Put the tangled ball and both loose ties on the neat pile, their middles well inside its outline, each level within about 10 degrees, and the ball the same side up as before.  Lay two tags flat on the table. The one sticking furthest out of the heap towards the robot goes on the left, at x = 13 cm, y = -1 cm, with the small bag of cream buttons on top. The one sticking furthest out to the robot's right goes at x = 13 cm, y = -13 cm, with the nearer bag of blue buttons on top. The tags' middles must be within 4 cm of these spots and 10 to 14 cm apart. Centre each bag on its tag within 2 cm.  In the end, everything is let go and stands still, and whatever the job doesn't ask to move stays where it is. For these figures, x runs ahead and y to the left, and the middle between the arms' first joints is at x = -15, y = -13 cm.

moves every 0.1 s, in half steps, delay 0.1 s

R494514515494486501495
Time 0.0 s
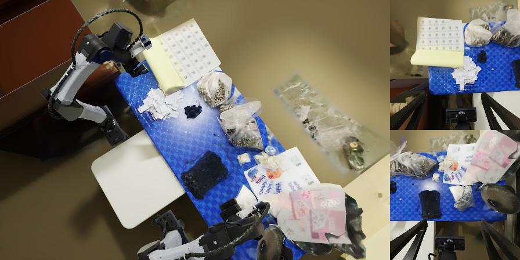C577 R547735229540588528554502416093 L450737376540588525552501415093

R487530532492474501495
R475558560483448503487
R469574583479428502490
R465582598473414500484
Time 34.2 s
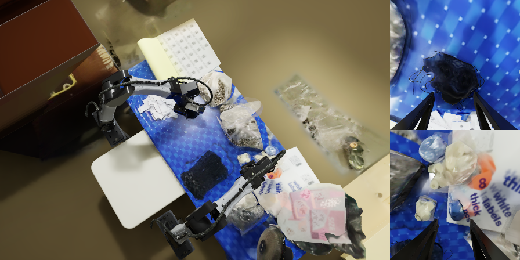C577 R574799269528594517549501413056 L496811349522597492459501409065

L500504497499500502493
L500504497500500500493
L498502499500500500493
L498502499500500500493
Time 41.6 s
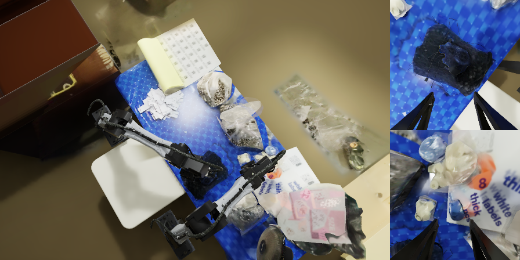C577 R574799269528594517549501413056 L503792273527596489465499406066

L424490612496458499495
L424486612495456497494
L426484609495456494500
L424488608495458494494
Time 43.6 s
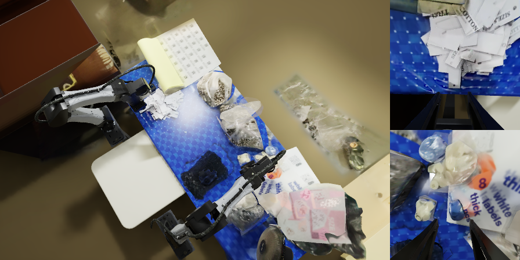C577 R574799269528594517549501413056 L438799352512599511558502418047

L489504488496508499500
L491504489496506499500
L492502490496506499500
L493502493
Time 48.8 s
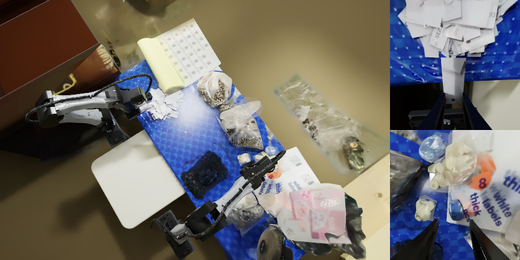C577 R574799269528594517549501413056 L437798340512599506550499414029

L625492454498486486500
L637498454497484483500
L643502453498486482500
L639506456498486482500
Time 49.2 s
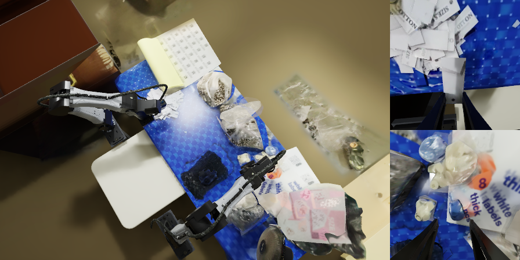C577 R574799269528594517549501413056 L455798331514599505551497414029

L632508458498488482500
L609514467499490487500
L590522473500492493500
L558536484500494503500
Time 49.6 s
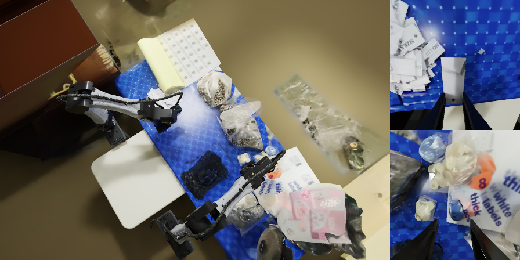C577 R574799269528594517549501413056 L473799324519598504554493416029

L535548493502496511500
L518552498502496514500
L510550500504498512500
L507542500505498511500
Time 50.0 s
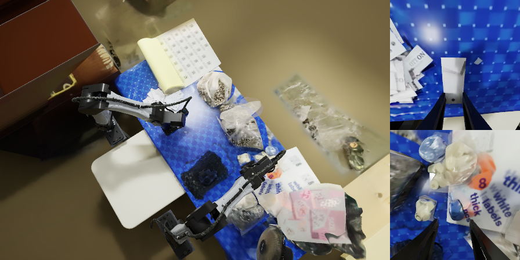C577 R574799269528594517549501413056 L476806323512599505555497417029

L507538500503498510500
L509528501503498507500
L506520502
L503512502
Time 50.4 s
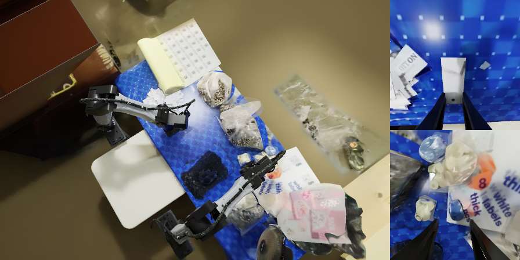C577 R574799269528594517549501413056 L476810323508600505556500417029

L503510502
L503510502
L502510501
L502506501
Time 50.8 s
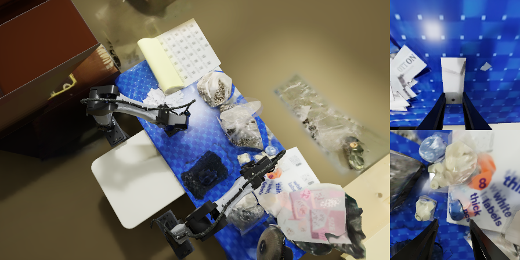C577 R574799269528594517549501413056 L477811323508600506556500417029

hold
hold
hold
hold
L498500499500502500517
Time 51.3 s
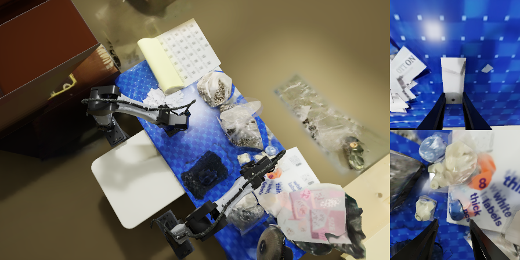C577 R574799269528594517549501413056 L477811324508600506556501417029

L500500500500502500517
L500500500500502500511
hold
hold
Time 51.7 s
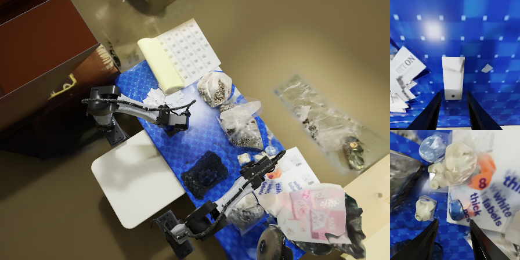C577 R574799269528594517549501413056 L477811323508600506556501417045

hold
L499474502500500490500
L500446503499500480500
L502430514498506474500
L503424527498512472500
L504446539502540490500
L501470547508566510500
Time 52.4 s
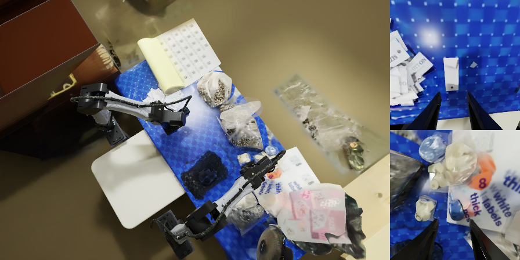C577 R574799269528594517549501413056 L479801326521598506551494414045

L500486552510588527500
L504496554511602532500
L495506553511600537500
L486512548509596536500
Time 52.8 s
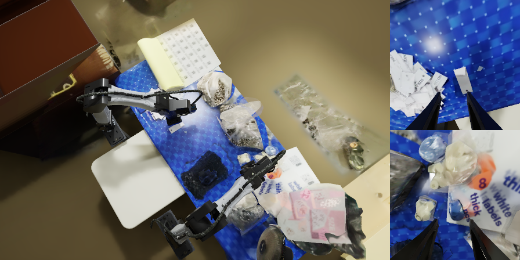C577 R574799269528594517549501413056 L483799337512599506514504401045

L484508537505582531500
L483504532504568525500
L483502520502546518500
L483500510501528513500
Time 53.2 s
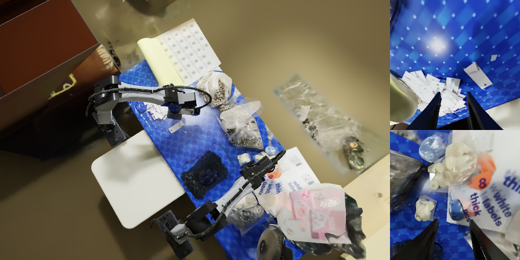C577 R574799269528594517549501413056 L483800342502600507479507402045

L485500504499514509500
L487500501498508506500
L490500500497504505500
L492500501
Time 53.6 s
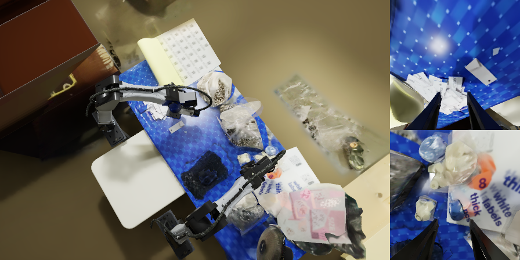C577 R574799269528594517549501413056 L483800342501600507473507404045

L493500503
L496500499
hold
L498502496
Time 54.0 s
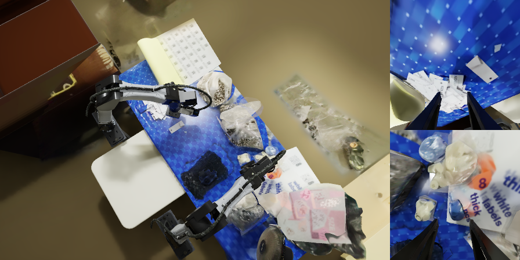C577 R574799269528594517549501413056 L482800343499600507472507404045

hold
hold
hold
hold
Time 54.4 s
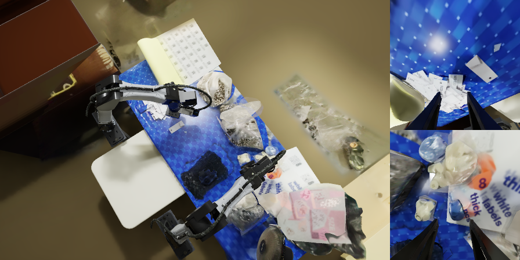C577 R574799269528594517549501413056 L482800343499600506472506404045

hold
hold
L502520497501500506500
L505538493499500512500
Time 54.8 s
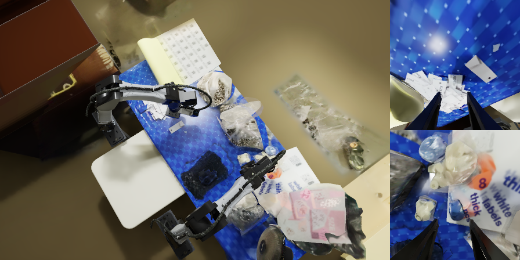C577 R574799269528594517549501413056 L482800343499600506472506404045

L507550493499500516500
L509550494500498514500
L505534496500498510500
L501524496501498506500
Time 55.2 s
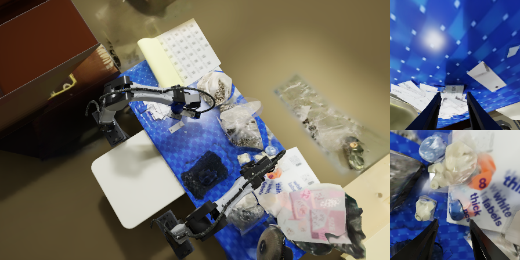C577 R574799269528594517549501413056 L481809342489599505472501404045

L497516498500498503500
L494516501500498503500
L493514500
L493512500
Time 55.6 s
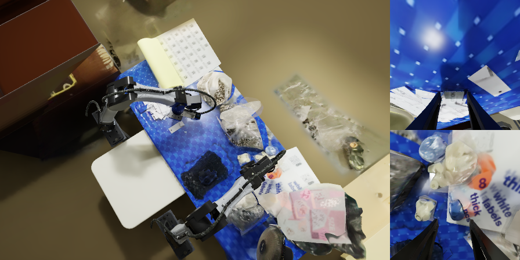C577 R574799269528594517549501413056 L482811342488599504472501404045

L492510497
L492508497
L492508497500500503495
L492508497500500503495
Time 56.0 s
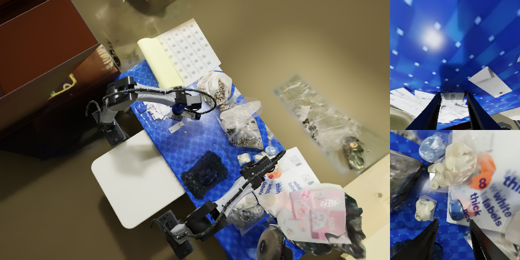C577 R574799269528594517549501413056 L481811342488599504472501404044

L494506498500498503490
L496504499500498503490
L499502502502498501490
L499500502502500501490
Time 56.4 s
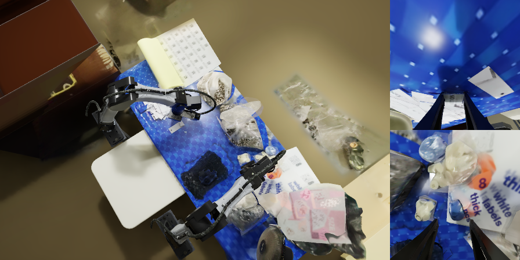C577 R574799269528594517549501413056 L481812342487599504472501404033

L512496496502500501490
L527492492500500500495
L546486486500500500495
L563482483501500498495
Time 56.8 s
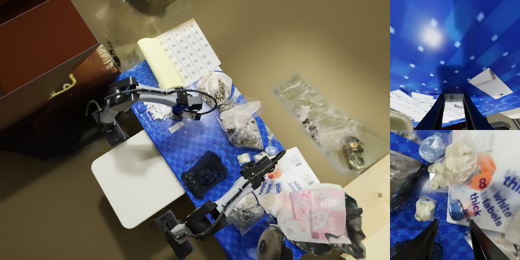C577 R574799269528594517549501413056 L483812342486599504472500404032

L558466484500500493505
L542452485500500490500
L521448491500498490500
L517446490501498488500
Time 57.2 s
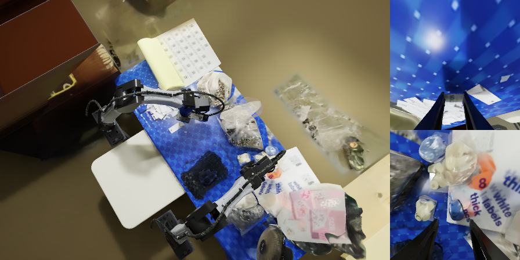C577 R574799269528594517549501413056 L491809340490599505472502404032

L513452492501500488500
L513454495501500488500
L514454498501500488500
L514456498501500488500
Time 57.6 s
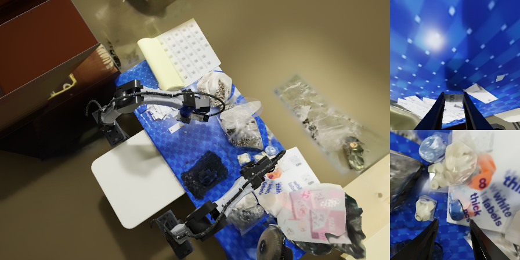C577 R574799269528594517549501413056 L491809339489599505473502404032

L514456498501500488500
L516456499501500488500
L513460499500500490500
L510474500500502493500
L501492498
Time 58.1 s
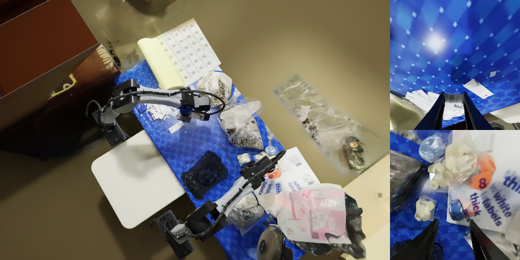C577 R574799269528594517549501413056 L493803339495600506473504404032

L497504498
L498508499
L498508499
L500506500
L500506500
L500506500
L500506500
L500506500
L500506500
L499504477497484500500
L499504456494468501500
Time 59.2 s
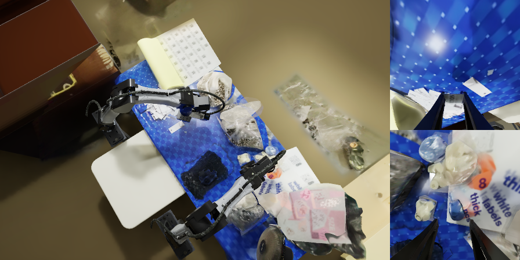C577 R574799269528594517549501413056 L493803339495600506473504404032

L503502419490440500500
L506500397487416501500
L523498380487400501500
L540498374488392504500
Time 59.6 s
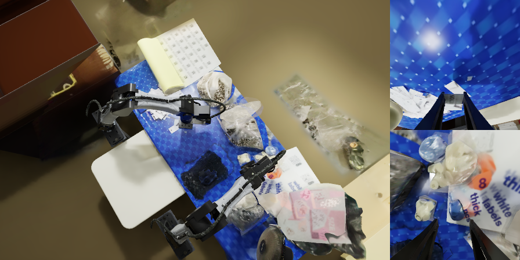C577 R574799269528594517549501413056 L495801324496600500501500400032

L545506395488394506500
L539514417489400512500
L523524450494422515500
L516530470499446516500
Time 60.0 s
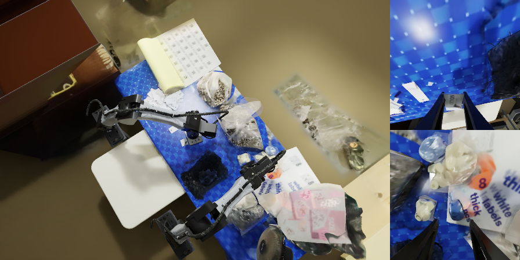C577 R574799269528594517549501413056 L504802306497600492542494409032

L502542490500466517500
L496548499503480517500
L490550503504486515500
L493546503505490513500
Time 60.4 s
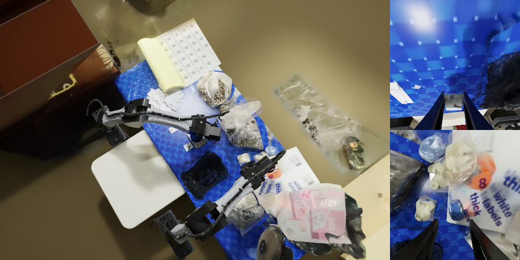C577 R574799269528594517549501413056 L505808305491599492553498415032

L495532504503492510500
L498520503503494507500
L495512504504496505500
L496510502502496504500
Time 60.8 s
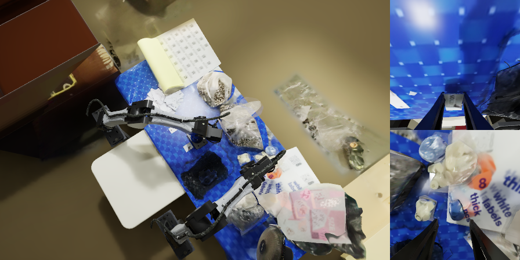C577 R574799269528594517549501413056 L505810305490599492554498416032

L495512504504496505500
L495512504504496505500
L495512504502496504500
L496508502
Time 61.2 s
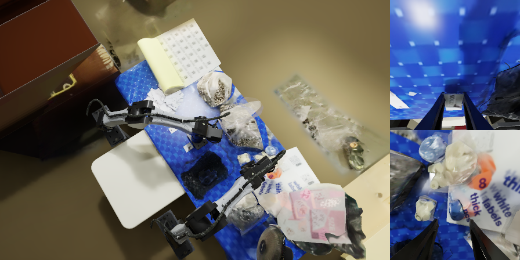C577 R574799269528594517549501413056 L504811305489599492555499416032

L496504502
L496502502
L496502502
L496502502
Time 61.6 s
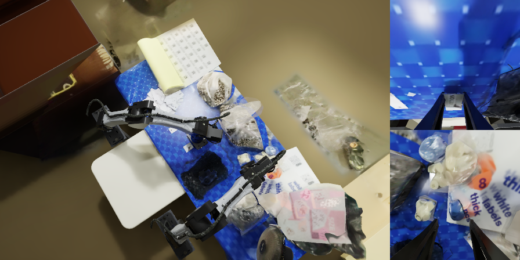C577 R574799269528594517549501413056 L504811305489599492556500417032

L496502502
hold
hold
hold
hold
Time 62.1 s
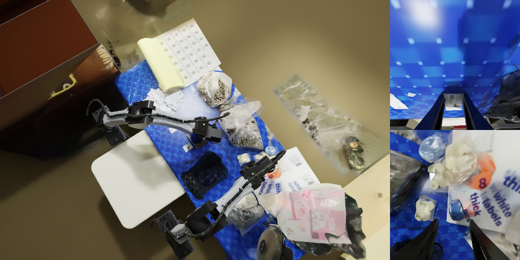C577 R574799269528594517549501413056 L504812305488599492556500417032

hold
L503498500501500498517
L503498500501500498517
L503498500500500500511
hold
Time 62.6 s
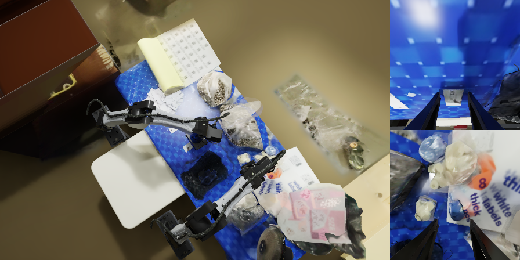C577 R574799269528594517549501413056 L504812305488599492556500417048

L503498500
hold
R502520497498502503500 L493464495499500492500
R503542492494504508500 L482432490499500484500
R504556491493506510500 L459412496503500478500
R506564492492506511500 L451396500507500469500
R509548494494506508500 L439416521513498470500
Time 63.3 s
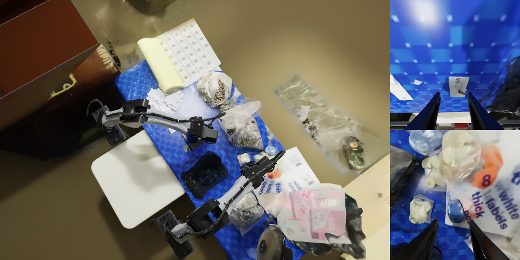C577 R573806268524596513549500413056 L496804305491599494555500416048

R511532498497506505500 L432450541518498474500
R513518502 L422470570518496478500
R513516502499504502500 L416472588518498478500
R512512501 L420462600514500476500
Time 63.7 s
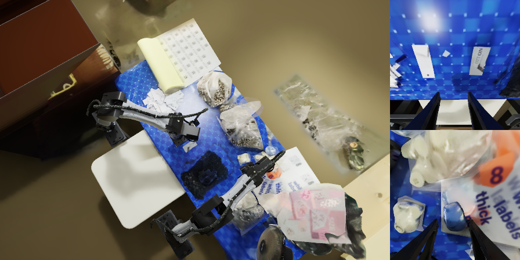C577 R573810268521597511548500412056 L479799312497600502555503417048

R510510500 L426456612512502472500
R508506499500504500495 L426462612511504474500
R507506497500504500495 L420468610512506479500
R507506497500504500492 L417472608513510482500
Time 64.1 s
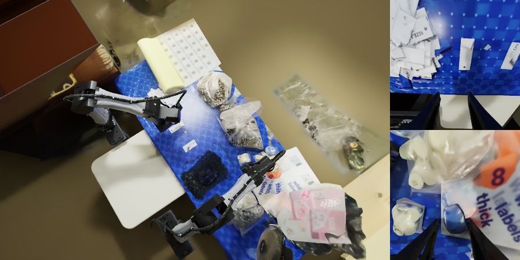C577 R573810268521597511548500412051 L463793330506600506559501420048

R507506497500504500492 L414474608513512482500
R507506497500502500492 L415476604513514485500
R506506499498502499492 L418476596513516485500
R504506501498500499492 L429482577511518488500
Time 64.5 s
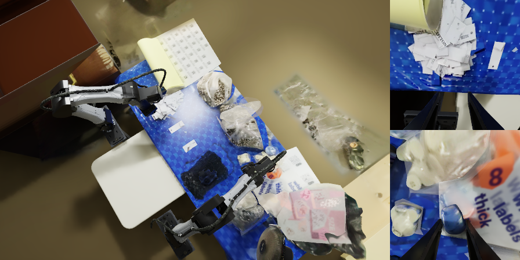C577 R574810268522597511546500411039 L449789348514598512562501422048

R500506503500500500492 L438488561509520491500
R498484503502500497492 L456492538506520495500
R498464503506500495492 L471494524503520495500
R496450502507498493495 L487496508501518496500
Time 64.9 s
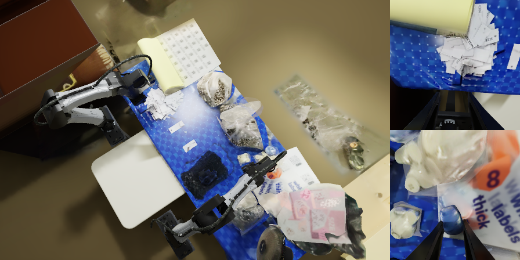C577 R575810268522597511546499411034 L440787358516597515560502420048

R496438502510498490495 L497498500501514496500
R497440500507498490506 L502500497501512496500
R497446500507498490500 L503500495499508494500
R496460499505498493500 L503500495499506494500
